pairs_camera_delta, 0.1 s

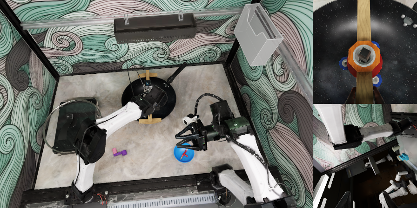R 83 131 665, -97 24 -3, 18 80 57, 39. L -38 -12 992, -2 -16 99, 100 -7 1, 18. Camera 968, -3 -52 -86

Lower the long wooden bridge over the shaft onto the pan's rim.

R: position x=+0 y=+0 z=+0 grip=-1 | L: position x=-2 y=+3 z=+6 rotation rx=-0.1 ry=-0.1 rz=-0.5 grip=-18
